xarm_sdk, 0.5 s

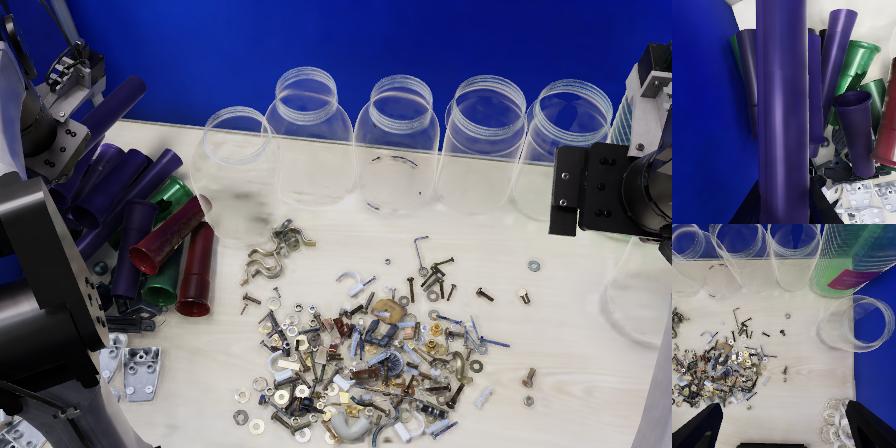R 277 -204 307, 45 2 -90, 1 -100 -2, 91. L 350 367 163, 23 12 -97, -28 -94 -19, 28. Camera -86 -17 811, 53 8 -85, 14 -99 0
right.set_servo_cartesian([277.0, -204.0, 307.5, -178.8, -26.4, -0.1])
right.set_gripper_position(845)
left.set_servo_cartesian([350.2, 367.2, 163.3, -169.1, -10.4, -18.4])
left.set_gripper_position(255)

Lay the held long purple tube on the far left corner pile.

right.set_servo_cartesian([278.9, -208.7, 317.0, -180.5, -29.0, 0.6])
right.set_gripper_position(850)
left.set_servo_cartesian([342.2, 365.0, 161.1, -171.0, -9.2, -18.3])
left.set_gripper_position(0)
